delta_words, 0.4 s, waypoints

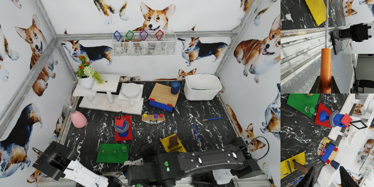R 10 647 228, -25 65 72, -38 -75 54, 43. L 64 797 92, 85 47 23, 52 -82 -25, 16. Camera 884, -1 76 65, 100 1 0

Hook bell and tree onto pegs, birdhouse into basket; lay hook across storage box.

R right 13 up 25 tipaway 4 ccw 1 tipright 1 close 1 L left 56 down 21 away 31 tipaway 2 cw 3 tipleft 6 close 16
